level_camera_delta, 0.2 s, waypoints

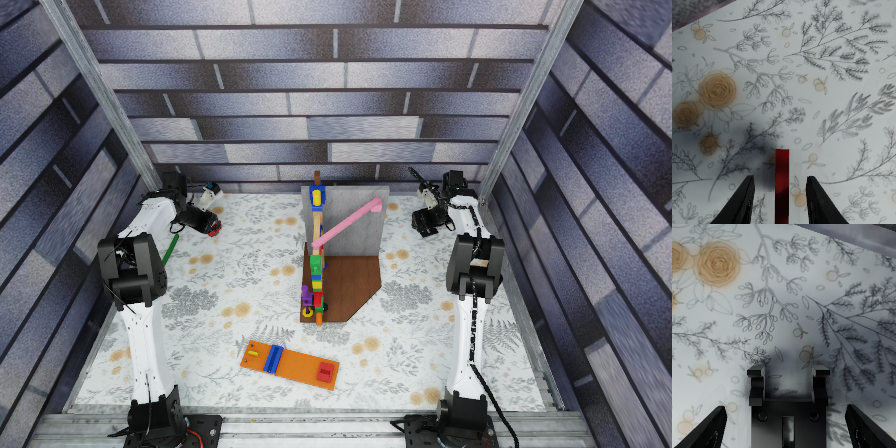R 298 850 717, -17 89 43, 94 2 34, 87. L -393 823 689, 24 86 45, 86 2 -50, 38. Camera 875, 0 77 64, 100 0 0

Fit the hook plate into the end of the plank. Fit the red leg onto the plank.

R500503515505501500500 L502513505499500500501
